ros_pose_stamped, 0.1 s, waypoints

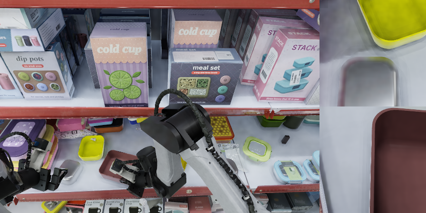R 294 106 40, 27 75 -61, 96 -27 10, 3. L 297 334 123, 71 -21 -67, -28 -96 0, 93. Camera -84 -9 757, 73 -3 -68, -2 -100 1
right_pose: {position: {x: 0.2943, y: 0.1061, z: 0.0401}, orientation: {x: -0.701, y: -0.560, z: -0.378, w: 0.230}}
right_gripper: {position: 0.0029}
left_pose: {position: {x: 0.2974, y: 0.3336, z: 0.1228}, orientation: {x: 0.904, y: -0.130, z: 0.402, w: 0.060}}
left_gripper: {position: 0.0928}

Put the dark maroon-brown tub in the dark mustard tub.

right_pose: {position: {x: 0.3243, y: 0.1055, z: 0.1000}, orientation: {x: -0.753, y: -0.487, z: -0.406, w: 0.173}}
right_gripper: {position: 0.0000}
left_pose: {position: {x: 0.2974, y: 0.3327, z: 0.1227}, orientation: {x: 0.902, y: -0.134, z: 0.406, w: 0.060}}
left_gripper: {position: 0.0923}
